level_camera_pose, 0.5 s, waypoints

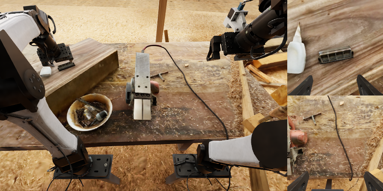R 274 243 363, 0 87 49, 100 0 1, 95. L -390 361 492, -23 88 42, 89 2 46, 75. Camera 561, 1 78 63, 100 -1 0
R568561341500587549600500501095 L402590373477588542589502546075

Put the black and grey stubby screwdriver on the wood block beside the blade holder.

L427597342518593533595493468046
